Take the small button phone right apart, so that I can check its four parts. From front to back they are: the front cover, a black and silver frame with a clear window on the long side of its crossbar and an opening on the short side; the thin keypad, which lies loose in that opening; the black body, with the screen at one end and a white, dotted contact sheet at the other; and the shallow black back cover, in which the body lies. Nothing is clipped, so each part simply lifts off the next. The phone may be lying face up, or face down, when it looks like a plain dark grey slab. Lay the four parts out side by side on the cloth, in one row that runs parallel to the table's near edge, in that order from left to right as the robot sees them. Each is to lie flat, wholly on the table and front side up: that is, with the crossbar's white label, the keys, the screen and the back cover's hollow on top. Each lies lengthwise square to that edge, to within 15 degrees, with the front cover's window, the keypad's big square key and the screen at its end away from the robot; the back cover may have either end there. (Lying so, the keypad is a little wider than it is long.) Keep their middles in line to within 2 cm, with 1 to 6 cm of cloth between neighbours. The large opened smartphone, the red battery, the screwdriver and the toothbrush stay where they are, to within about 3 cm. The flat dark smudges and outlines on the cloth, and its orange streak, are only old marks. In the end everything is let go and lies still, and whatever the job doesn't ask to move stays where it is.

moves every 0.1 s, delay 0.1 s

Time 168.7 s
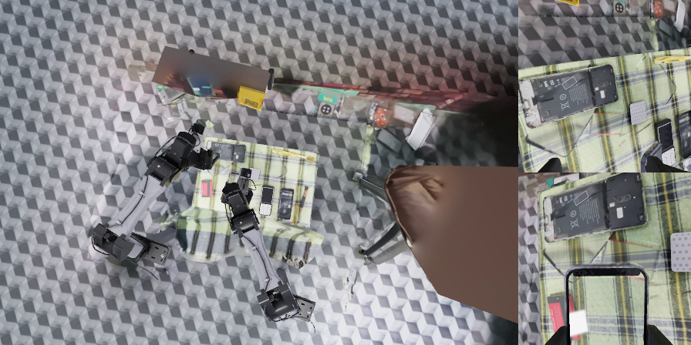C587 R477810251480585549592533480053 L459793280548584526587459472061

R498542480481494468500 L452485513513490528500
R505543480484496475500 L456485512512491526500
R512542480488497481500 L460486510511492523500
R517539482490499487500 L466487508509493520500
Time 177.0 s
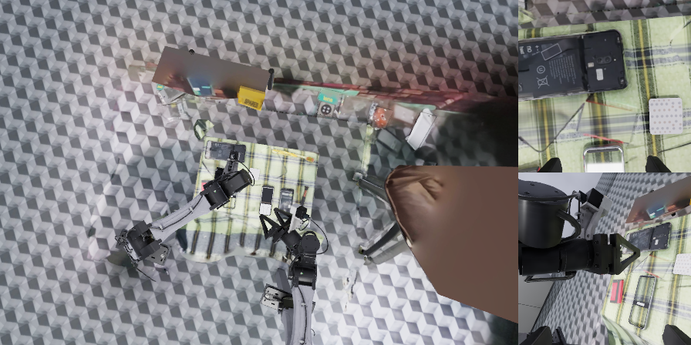C587 R511780227436528572559578522080 L480813263510590542597500477061

R505456489519493512500 L529511493504497501500
R502457489518492510500 L523510494504497502500
R500459488518492508500 L519507497504497502500
R501462488517493507500 L517506498504497502500
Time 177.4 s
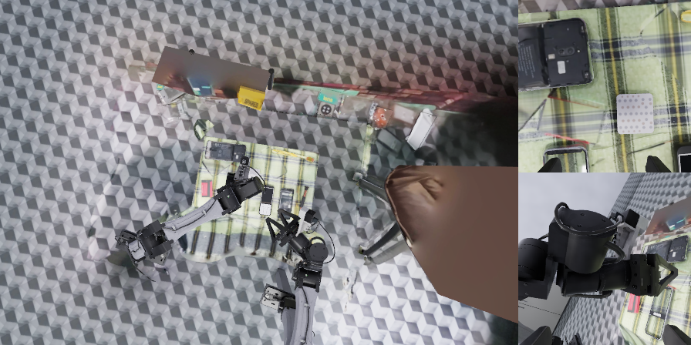C587 R515774226433514573549582529080 L489817259511590542597499478061

R500467488515494506500 L514507496504498503500
R500470489514494505500 L510507497503498504500
R499472490513495503500 L508506498503498504500
R499476491511495502500 L506505499503498504500
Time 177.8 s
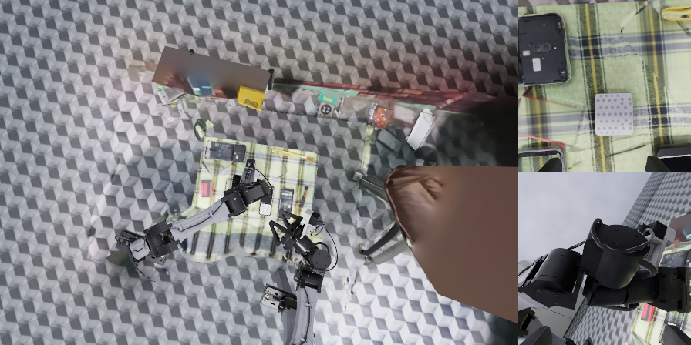C587 R516769225431504572542583536080 L495819258512590543598497479061

R499479491510495502500 L504505498503499505500
R500481492509496502500 L504506498503499506500
R500483492509496502500 L504506497503499506500
R499486493508496501500 L501505498503499506500
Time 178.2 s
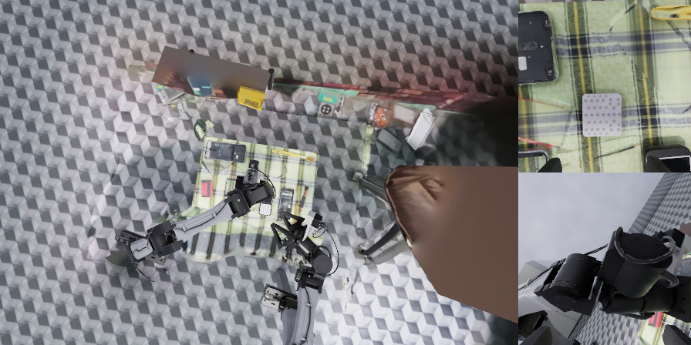C587 R517766224430499571539583540080 L498820257513589543598496479061

R499489494507497500500 L498504499503499506500
R498490494506497500500 L496503501503499506500
R498491494506497499500 L496502502503499505500
R498492494506497499500 L496502502503499505500
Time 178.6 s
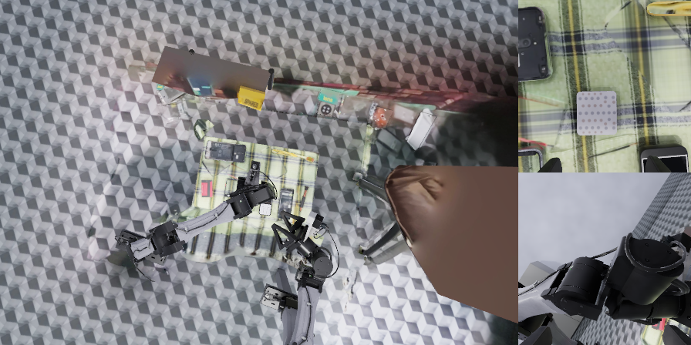C587 R517764224430496571538583542080 L498820256512589543598497479061

R498492495506497499500 L496502502503499505500
R498493496505498499500 L497503501502499505500
R498494497504499499500 L497502500502500504500
R499496498 L498501500
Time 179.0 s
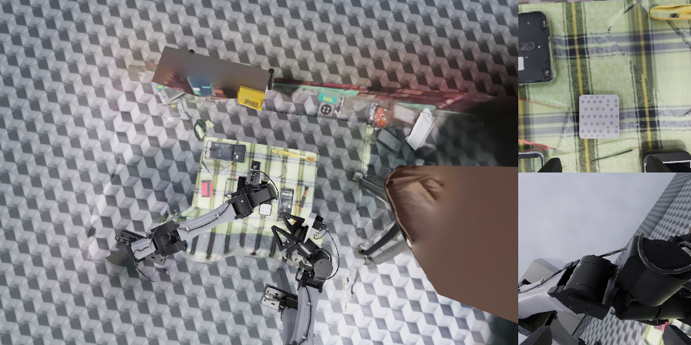C587 R517763223428494569537581545080 L498821257510589545598499480061

R500497499 L498500500
R500498499
hold
hold
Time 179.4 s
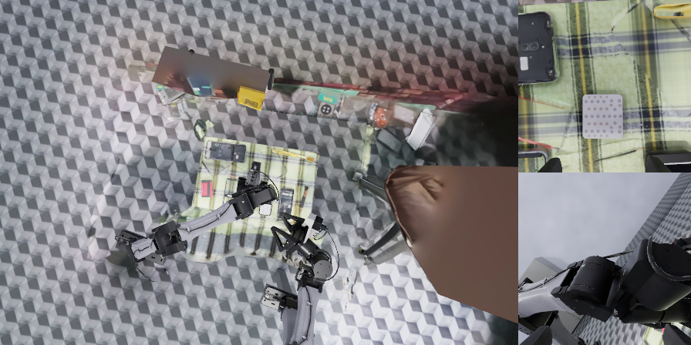C587 R517763222428493569537580547080 L498821257508588546598502480061

hold
L501511506
L502519510
L501523511
L502524512
L501521514
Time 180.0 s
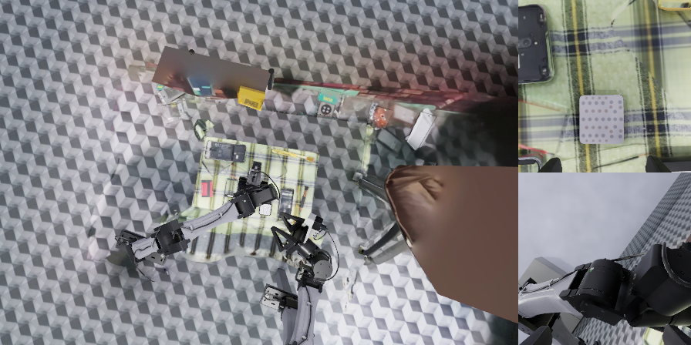C587 R517763222428493569537580547080 L498825257507589546598503480061

L500519515
L499518515
L498517513
L497514510
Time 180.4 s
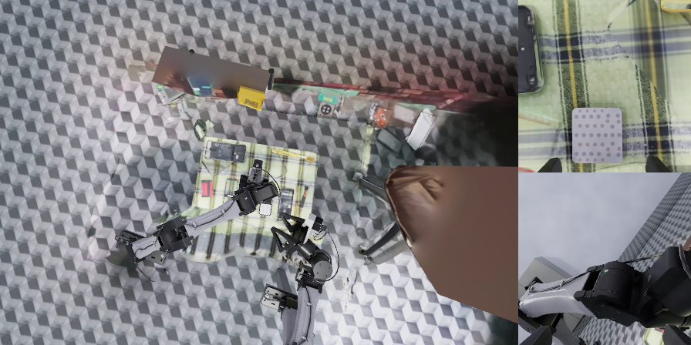C587 R517762222428493569537580547080 L499829259508588546598502479061

L497510507
L497508506
L496508506
L496511507
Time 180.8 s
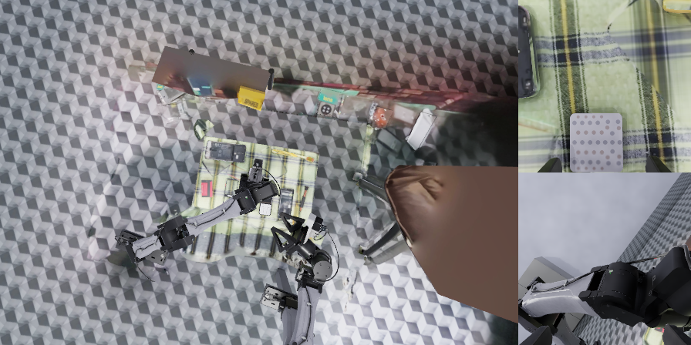C587 R517762222428493569537580547080 L499830260508588547598502479061

L497513508
L499510505
L501510503
L502510503
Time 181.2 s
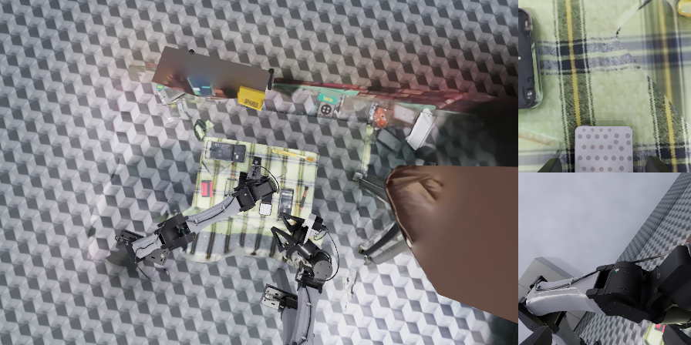C587 R517762222428493569537580547080 L498832262507588547598503480061

L501509502
L500507502
L500504501
L500503501
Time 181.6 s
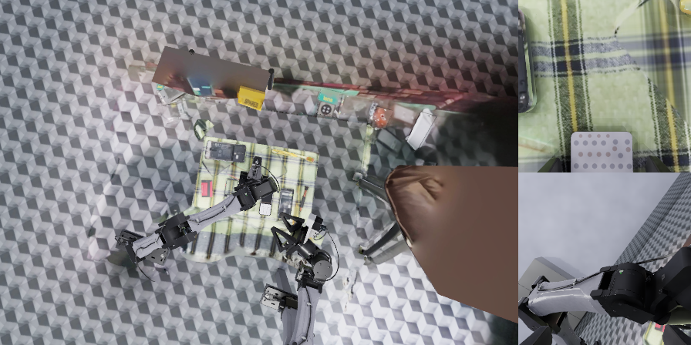C587 R517762222428493569537580547080 L499834263507588547598503480061

L500504500
L500504500
L500504500
L500504499
L500503498
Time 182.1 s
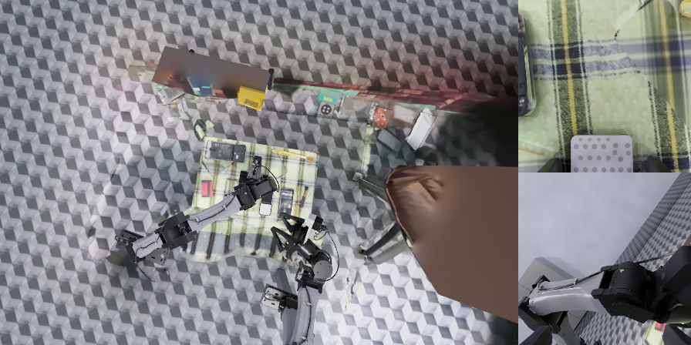C587 R517762222428493569537580547080 L499834263508588547598502480061

L499503498
L499503498
L499503498
L498503498
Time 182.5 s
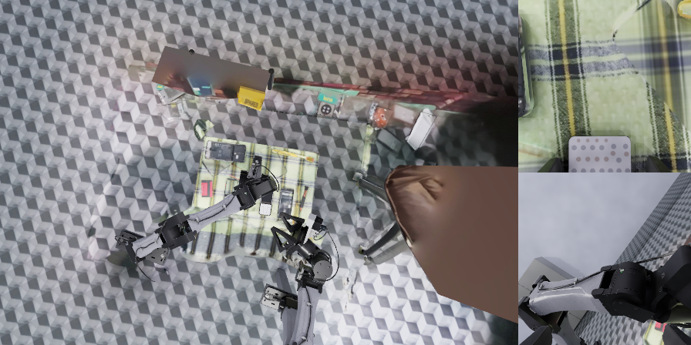C587 R517762222428493569537580547080 L499834263509588547598501479061

L498503498
L498502498498501501495
L498503498498501501495
L497502498499501501495
L497502498499500501495
L497502498499500501495
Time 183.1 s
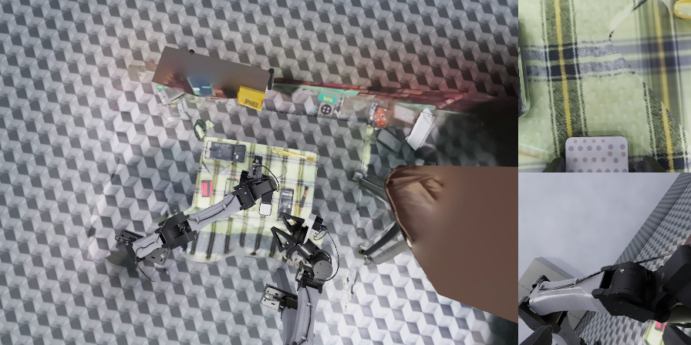C587 R517762222428493569537580547080 L500834263510588547598501479054

L497502498499500501495
L497502498499500501495
L497502498498500501495
L497502498498500501495
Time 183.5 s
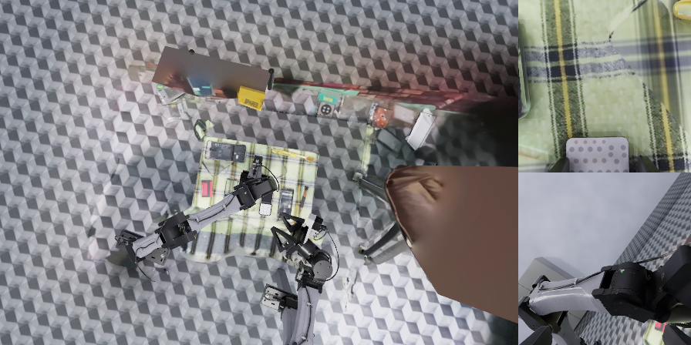C587 R517762222428493569537580547080 L500834263510588547598501478047

L497502498499500501495
L497502498499500501495
L497502498499499501495
L497502498499499501495
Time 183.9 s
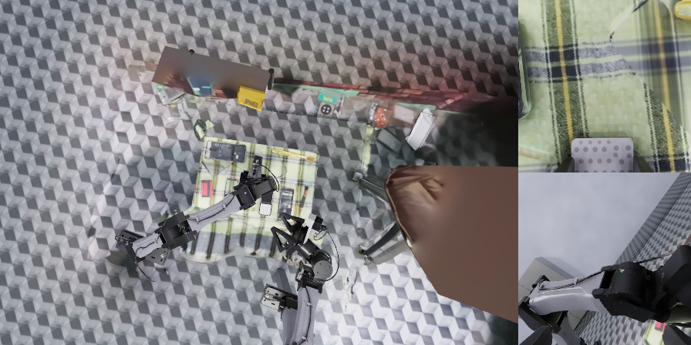C587 R517762222428493569537580547080 L499834264510588547598501478041

L497502498499500501495
L497502498498500501495
L497502497498500501495
L497502498498500501508
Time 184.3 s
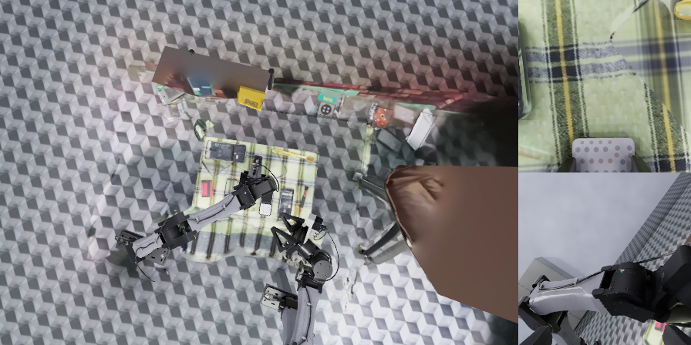C587 R517762222428493569537580547080 L499834264509588547598501478039

L497502498
L497502498
L497502498
L497502498
L497502498
L497502498
L497502498
R496502504 L497496498
R492504508 L497490498
R488507512 L498478498
R487509515 L498465499
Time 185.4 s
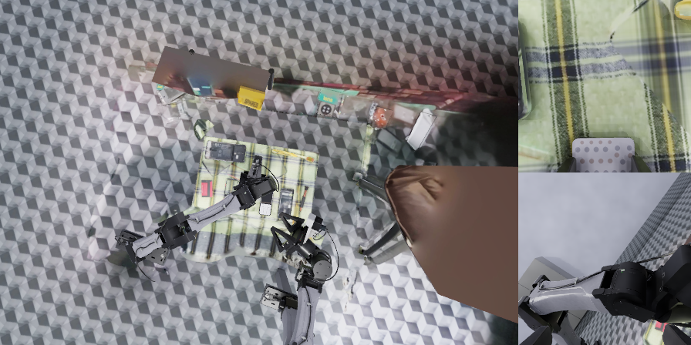C587 R516763222427494568537580547080 L499834264509588547598501478039

R488510518 L497454498497499498500
R490507519502503499500 L499445498496498495500
R490505519504503499500 L502438500492496488500
R489504520505503498500 L503432501489493482500
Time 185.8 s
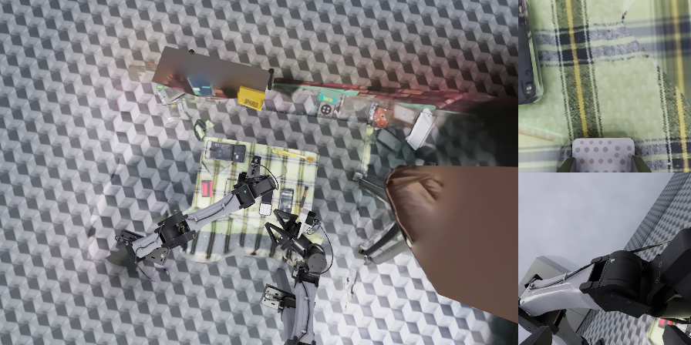C587 R511767225426495567535583544080 L497833261506592539597503478039

R489502520506503498500 L504427500486492478500
R489500520506503498500 L505425498485491476500
R489498520507503497500 L507427495485491475500
R489497521507503497500 L507429492484492475500
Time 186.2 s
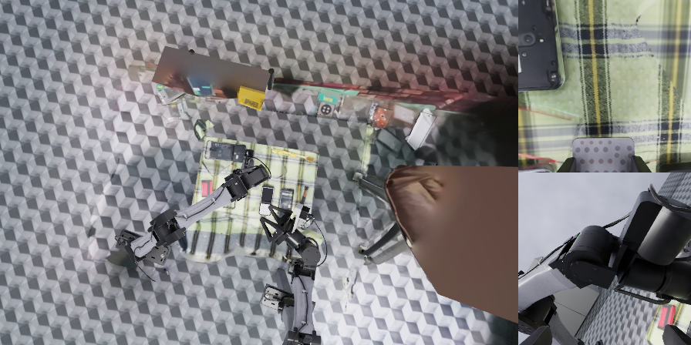C587 R507771229426496567534584542080 L494824261515596523598488486039

R489495522508503497500 L506431491483492476500
R489495522508503497500 L504433491483492476500
R489495522508503497500 L503433491483492476500
R488495521508503498500 L504432489483492476500
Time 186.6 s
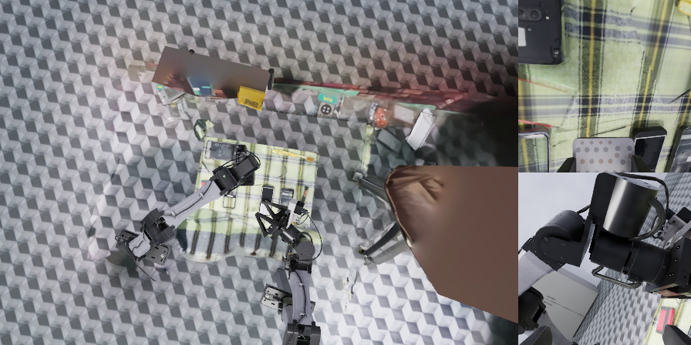C587 R504774232426497568534584541080 L493816260529595506596471499039

R488495522508503498500 L502433487482493476500
R488495522508503498500 L500436486481493477500
R488495522508503498500 L499439485481493478500
R487495522509503498500 L499439486481493478500
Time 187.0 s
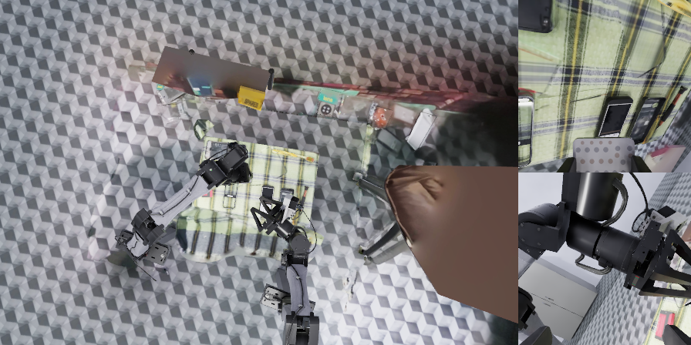C587 R500776236426498568535585541080 L492806259546588490589456515039

R491493517509503498500 L500438485481494477500
R495491514508503498500 L501435486482494476500
R498489511508502498500 L501434487482494476500
R498489510508502498500 L502432489483493475500
